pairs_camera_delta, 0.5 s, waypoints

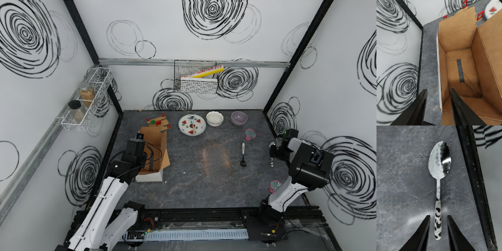R 530 188 964, 8 42 90, 95 26 -20, 31. L -258 140 752, -31 -7 95, 92 24 32, 43. Camera 884, 2 -64 -77

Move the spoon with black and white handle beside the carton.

R: position x=-4 y=+18 z=+13 rotation rx=-1.0 ry=-0.2 rz=+0.5 grip=+1 | L: position x=+0 y=+0 z=+0 rotation rx=-0.1 ry=+0.0 rz=+0.0 grip=+1
